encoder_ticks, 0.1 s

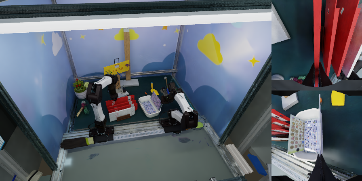R joints 2 30 34 -65 -19 -1, 143 -239 130, 46 34 -82, 20 -94 -28, 1. L joints -26 88 72 -72 5 53, 237 172 134, 1 -10 -99, -98 -20 1, 9. Camera -795 143 1051, 77 -12 -62, -15 -99 0
2069,2393,2440,1308,1831,2042,1,1753,3044,2863,1230,2104,2648,9

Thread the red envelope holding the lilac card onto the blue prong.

2064,2443,2546,1235,1869,2005,0,1795,3025,2967,1154,2168,2752,0
